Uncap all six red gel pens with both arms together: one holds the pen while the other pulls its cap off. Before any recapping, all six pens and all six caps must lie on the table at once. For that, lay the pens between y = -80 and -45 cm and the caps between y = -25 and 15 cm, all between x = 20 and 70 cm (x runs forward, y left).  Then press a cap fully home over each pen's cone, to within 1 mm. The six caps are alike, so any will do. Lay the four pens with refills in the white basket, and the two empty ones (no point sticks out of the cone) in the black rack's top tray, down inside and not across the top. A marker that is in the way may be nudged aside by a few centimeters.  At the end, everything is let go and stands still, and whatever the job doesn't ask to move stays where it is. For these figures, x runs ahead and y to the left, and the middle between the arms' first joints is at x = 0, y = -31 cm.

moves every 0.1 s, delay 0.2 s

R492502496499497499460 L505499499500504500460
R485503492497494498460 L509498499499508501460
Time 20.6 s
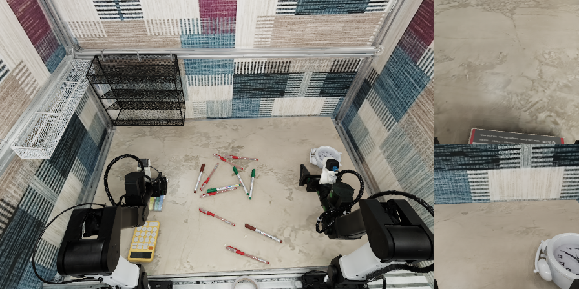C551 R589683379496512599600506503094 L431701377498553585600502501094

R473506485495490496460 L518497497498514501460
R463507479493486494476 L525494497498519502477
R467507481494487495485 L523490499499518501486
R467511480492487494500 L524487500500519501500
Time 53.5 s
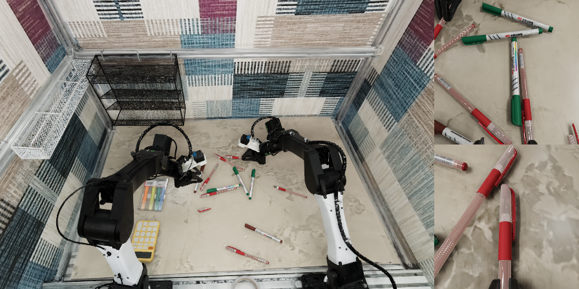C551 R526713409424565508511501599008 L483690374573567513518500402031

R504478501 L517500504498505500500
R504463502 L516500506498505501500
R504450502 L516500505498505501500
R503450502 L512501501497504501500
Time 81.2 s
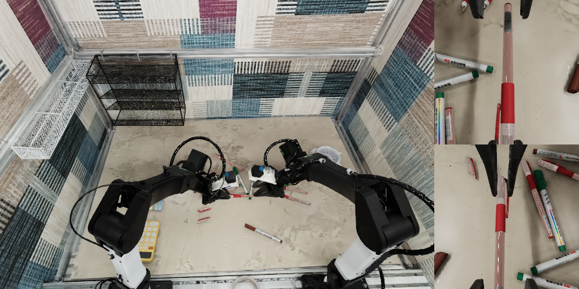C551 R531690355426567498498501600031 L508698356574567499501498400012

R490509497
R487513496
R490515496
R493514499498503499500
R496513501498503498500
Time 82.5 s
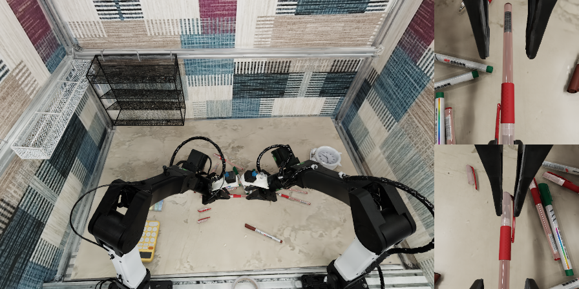C551 R524693354424565499496497600031 L508698356574567499501498400012

R503514500496503496500
R503514500496503497500
R503513500496502497500
R503510499497501498500
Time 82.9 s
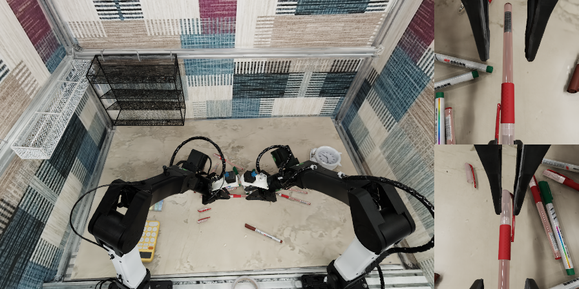C551 R525694354425566499497498600031 L508698356574567499501498400012

R502504500
hold
hold
hold
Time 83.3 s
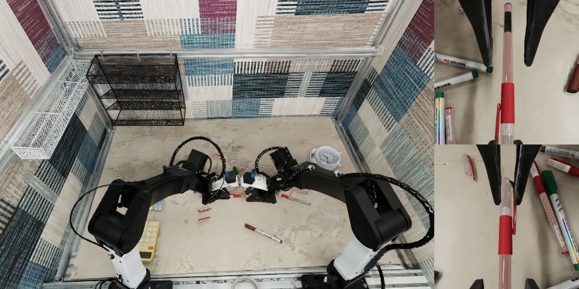C551 R525697354426567498498500600031 L508698356574567499501498400012

R501499500500500500470
R501499500500500500470
R500499500500500500487
R500499499500500500494
R500499499500500500493
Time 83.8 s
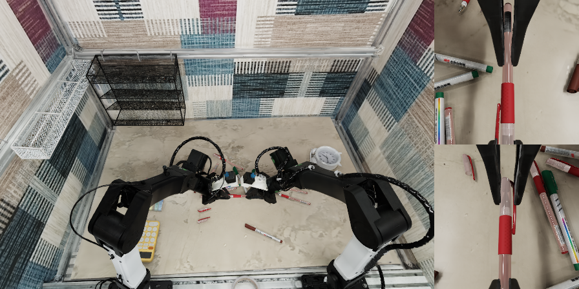C551 R525697354426567498498500600008 L508698356574567499501498400012

R500499500500500500493
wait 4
R504500500 L496500500
R508499500 L492500500
R514500499 L485500500
R521499500 L478500499
R532500500 L467500499
R536499499 L463499497
R534497502501500501493 L465500501499500499490
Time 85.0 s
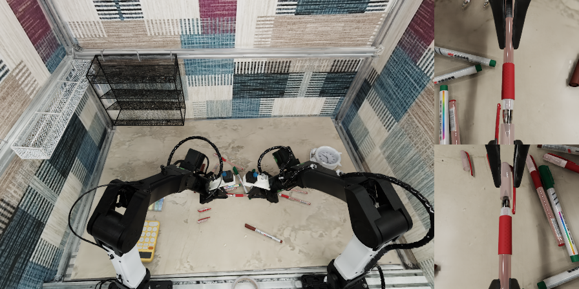C551 R530698356427568500500501600008 L503697358573568502503499400012

R531493508502502502493 L466504507498499499490
R530491514502504503493 L467505513497498499490
R528491518503505503493 L469506519497498499490
R527491523503506503493 L471507523496497499490
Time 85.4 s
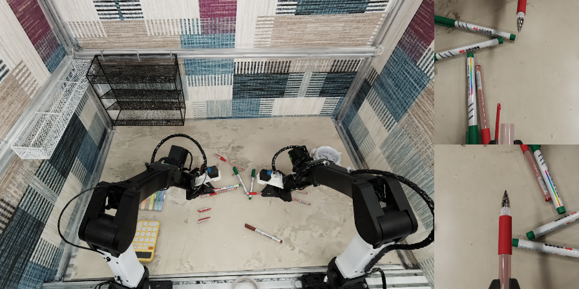C551 R543699358428570503506503600008 L490696363573568507508502400012

R526493526503507503493 L471511523495497499490
R518495520502504503493 L480511513495498499490
R518501519501504503493 L481513513495498499490
R519504520501505503493 L480515515495498499490
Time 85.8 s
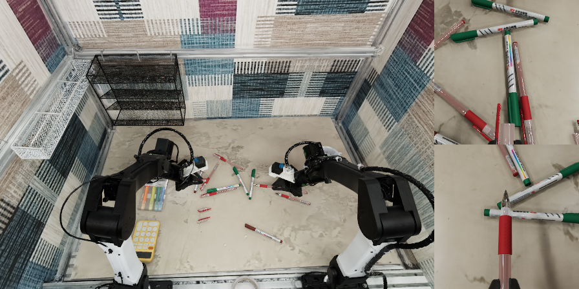C551 R553698365429569511516501599008 L480696373573568513514503401012

R524507524502507503493 L475518522495497499490
R519505521502505503493 L479516515495497499490
R518506523504504503493 L480519514495497498490
R519507526504505503493 L481521514495497498490
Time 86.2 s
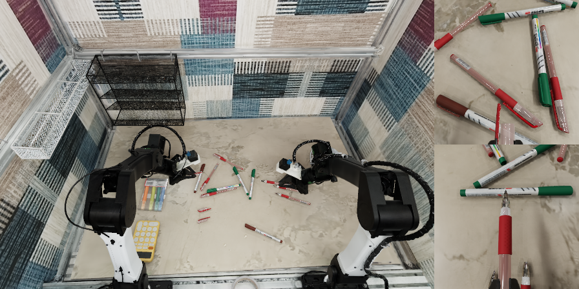C551 R561701369430570515525504597008 L472699381572568516519503402012

R523510528505506503493 L477524521496496498490
R519508524504505503493 L481522514495497498490
R513508520505503502493 L483522511496498498490
R508507518505502502493 L489521509496499498490
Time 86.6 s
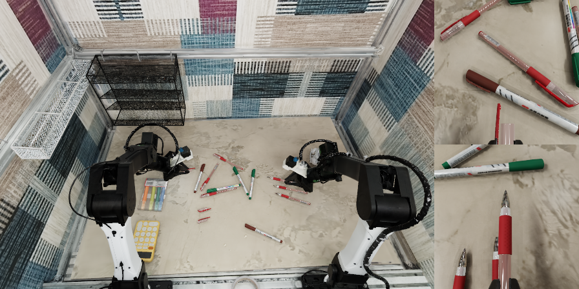C551 R568706375431570520532504595008 L465703388571568519524502403012

R508508517505502502493 L490522508496499498490
R509508516504502503493 L490522506496498498490
R508507515504502502493 L491520505496498497490
R504503513504501502493 L495515503497499497490
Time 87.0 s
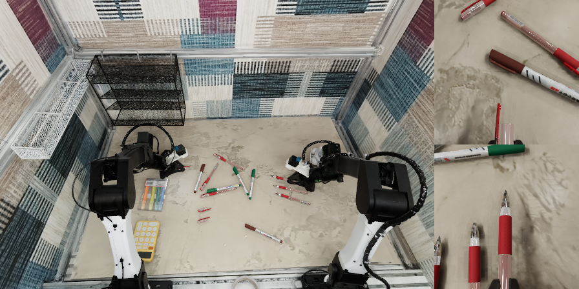C551 R571709378432570523534503594008 L461707392570568520526502404012

R501502511504500502493 L499515501497500497490
R500503510503500502493 L501515498497501498490
R500505508503500503493 L502517497497501498490
R500507507502500503493 L502519497497501498490
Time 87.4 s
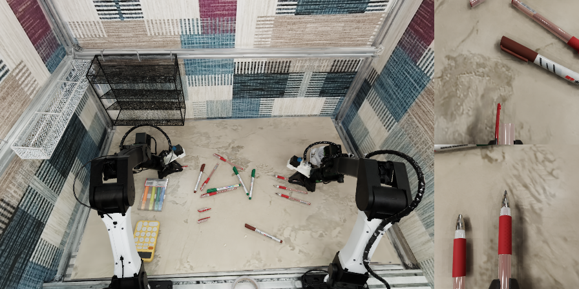C551 R572711379432569524535502594008 L459709394570568521528502404012

R500507507502500503493 L502520497497501498490
R499506505502500503493 L502520496497501498490
R499504504502500503493 L502518495497501498490
R499502504502500503493 L502515494496501498490
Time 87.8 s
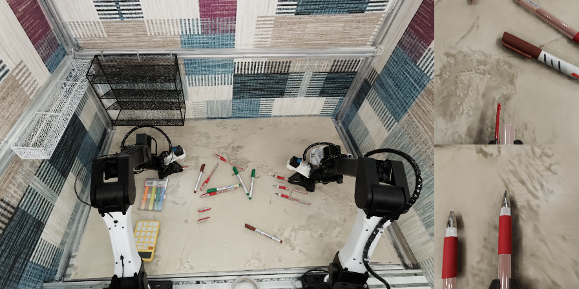C551 R572713380432569525535501594008 L459712395570568521527502404012

R498502502 L502513493496501498490
R498502501 L502513493496500498490
R498502500 L502513492495500498490
R498502500 L502514492495500498490
